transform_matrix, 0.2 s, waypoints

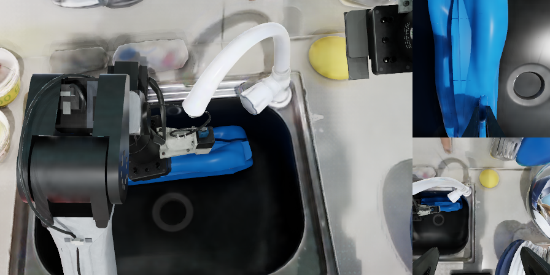R 273 -204 460, 48 -2 -88, -1 -100 1, 92. L 341 81 66, 12 -24 -96, -99 -5 -12, 9. Camera -74 39 971, 45 -4 -89, -10 -100 0
right matrix: 0.877 -0.011 0.480 0.273 -0.003 -1.000 -0.017 -0.204 0.480 0.014 -0.877 0.460; gripper: 0.092
left matrix: 0.017 -0.992 0.124 0.341 -0.971 -0.046 -0.236 0.081 0.240 -0.116 -0.964 0.066; gripper: 0.009

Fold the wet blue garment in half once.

left matrix: 0.015 -0.999 0.050 0.304 -0.972 -0.027 -0.233 0.081 0.234 -0.045 -0.971 0.072; gripper: 0.000
